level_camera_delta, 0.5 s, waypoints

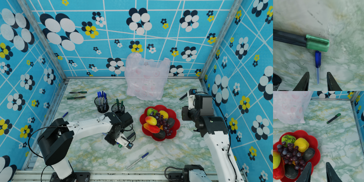R 259 644 398, 0 72 70, 100 0 0, 25. L -133 837 317, -11 99 7, -54 0 -84, 30. Camera 885, -1 77 63, 100 1 0

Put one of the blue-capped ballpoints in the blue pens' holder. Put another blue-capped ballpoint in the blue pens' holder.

R500500500500500500501 L499538502500498500501
